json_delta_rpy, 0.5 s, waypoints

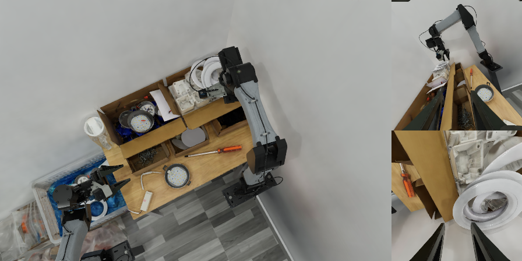R 325 -371 223, 21 -7 -98, 95 -22 22, 47. L 216 83 251, -5 -100 1, -87 4 -49, 50. Camera -43 -59 1278, 27 -13 -96, -45 -89 -1

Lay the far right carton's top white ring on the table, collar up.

{"right": {"position": {"x": 4.9, "y": 1.4, "z": -18.3}, "rotation": {"roll": -0.9, "pitch": 0.5, "yaw": 0.0}, "grip": 0.50}, "left": {"position": {"x": -1.3, "y": 0.2, "z": 1.9}, "rotation": {"roll": -0.1, "pitch": -0.5, "yaw": -0.3}, "grip": 0.54}}
